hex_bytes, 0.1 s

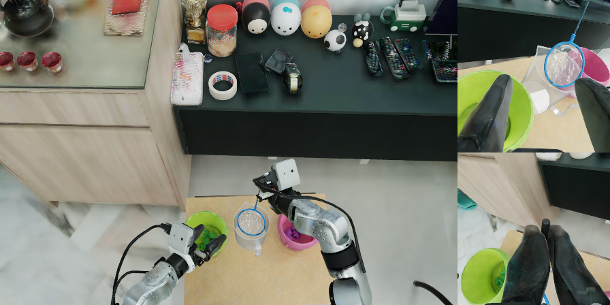R 56 872 380, -52 49 70, 86 30 42, 4. L -66 933 279, 58 37 73, 81 -30 -50, 50. Camera 1295, -2 89 46, 100 2 0

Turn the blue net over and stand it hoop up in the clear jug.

83A7F27D080781F81CFFF8068068027DF81E7F44A8
